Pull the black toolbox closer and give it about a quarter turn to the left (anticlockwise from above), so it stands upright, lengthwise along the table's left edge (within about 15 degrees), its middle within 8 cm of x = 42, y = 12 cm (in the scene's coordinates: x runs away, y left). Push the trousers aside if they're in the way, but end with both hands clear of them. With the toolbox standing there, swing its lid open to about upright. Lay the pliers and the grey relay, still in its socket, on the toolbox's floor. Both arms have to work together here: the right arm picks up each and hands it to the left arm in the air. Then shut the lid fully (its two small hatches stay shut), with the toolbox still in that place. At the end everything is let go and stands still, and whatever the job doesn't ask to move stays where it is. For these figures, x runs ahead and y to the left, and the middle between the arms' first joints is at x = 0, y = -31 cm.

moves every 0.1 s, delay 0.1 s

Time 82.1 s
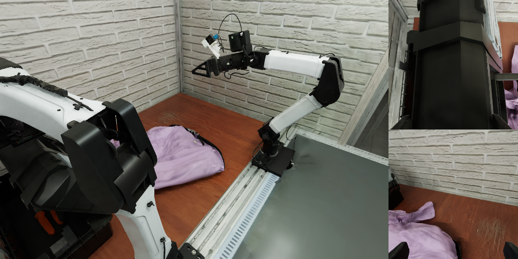C536 R500569451406528521525510596090 L387578344454579541560494579075

L472540459491500492500
L474544461489500493500
L476547464489501494500
L479546467489502495500
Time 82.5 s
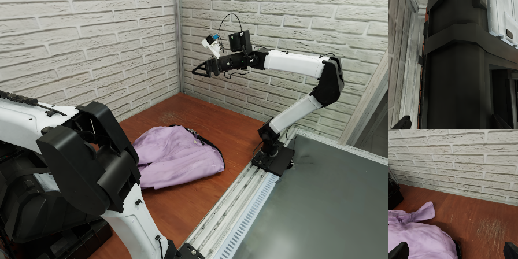C536 R500569451406528521525510596090 L379586333457582538559494581075

L481548471488502497500
L482548473488502498500
L484545477489502499500
L483539479490501501500
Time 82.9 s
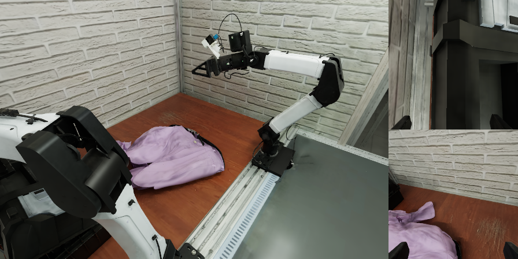C536 R500569451406528521525510596090 L375596326459585533560498580075

L482535481491501503500
L482534482491500503500
L485526486493500503500
L488519489495500502500
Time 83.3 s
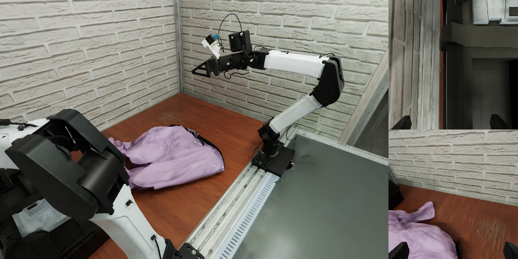C536 R500569451406528521525510596090 L372604322458586528561504579075

L490513492496500501500
L493513492496500500500
L496503493496499499500
L497493493496499499500
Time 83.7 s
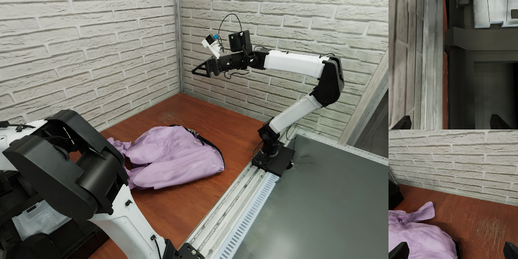C536 R500569451406528521525510596090 L371604322457586527561506579075

L503474495497499499500
L508456498
L521450503502500499500
L533453506504500497500
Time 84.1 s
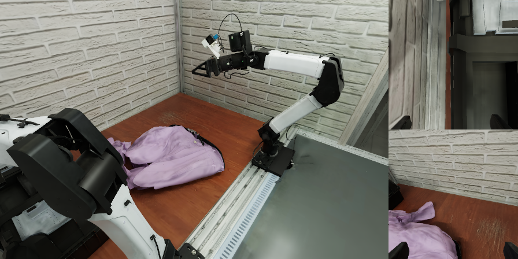C536 R500569451406528521525510596090 L371595321455586526560508579075

L543463509506500494500
L545462512507500495500
L535467511507500497500
L526474508506499498500
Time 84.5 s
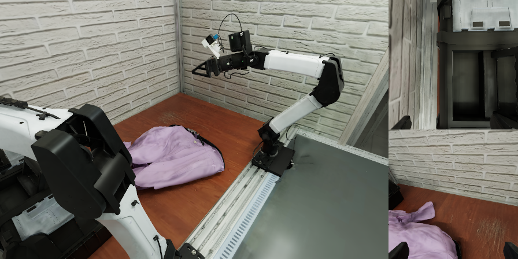C536 R500569451406528521525510596090 L381584323459587529561503579075

L515485505505499499500
L508492504503499499500
L504493503
L502493503
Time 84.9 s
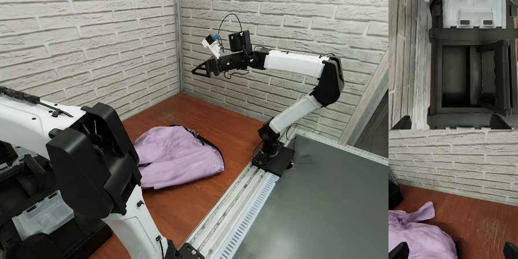C536 R500569451406528521525510596090 L386581324461587530560499580075

L501492503502500502500
L500492503503500502500
L500491503502500503500
L500492503502500503500
L500492503502500503500
L500491503502500503500
L500492502502500503500
L500492502502500503500
L500492503502500503500
L500492502502500503500
L500492502502500503500
L500492502502500503500
L500492503502500503500
L500492502502500503500
L500493502502500502500
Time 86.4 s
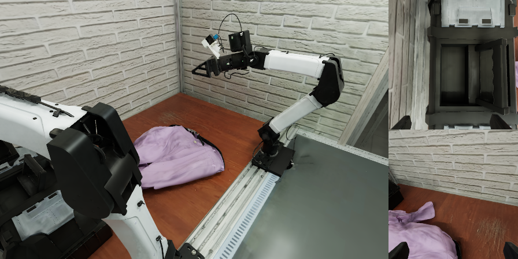C536 R500569451406528521525510596090 L387580324461587531560498580075

L499494502
L499495502
L499495502
L498495502
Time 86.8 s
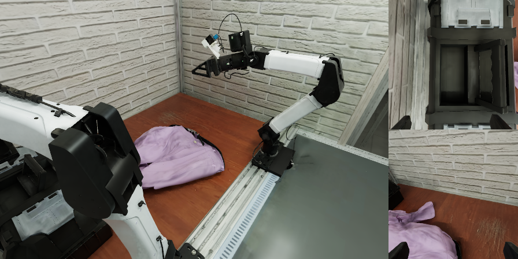C536 R500569451406528521525510596090 L387580324461587531560498580075

done
